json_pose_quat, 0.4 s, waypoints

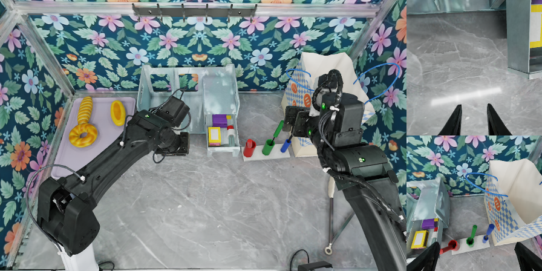R 382 -277 348, 86 -8 -50, -9 -100 0, 92. L 373 64 153, 25 -21 -95, -8 -98 19, 30. Camera -5 -2 853, 53 -1 -85, 0 -100 1
{"right": {"position": [0.382, -0.277, 0.348], "rotation": [0.022, 0.865, -0.039, 0.500], "gripper": 0.092}, "left": {"position": [0.373, 0.064, 0.153], "rotation": [0.101, 0.986, -0.030, 0.130], "gripper": 0.030}}

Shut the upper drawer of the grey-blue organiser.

{"right": {"position": [0.360, -0.236, 0.304], "rotation": [0.022, 0.883, -0.038, 0.467], "gripper": 0.093}, "left": {"position": [0.347, 0.131, 0.143], "rotation": [0.017, 0.995, -0.003, 0.095]}}
